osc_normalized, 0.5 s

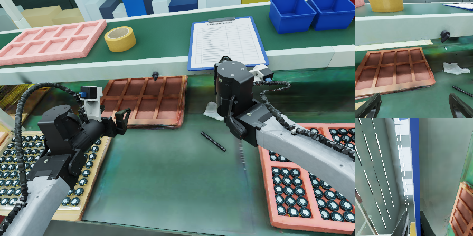R 501 -23 367, 100 2 0, 0 1 -100, 17. L 375 312 301, 95 -16 -27, -16 -99 0, 92. Camera -1 5 708, 63 19 -75, 12 -98 -15

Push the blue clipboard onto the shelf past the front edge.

[0.000, -0.001, 0.009, -0.002, -0.008, -0.001, -0.61, 0.000, 0.000, 0.000, 0.000, 0.000, 0.000, -0.99]
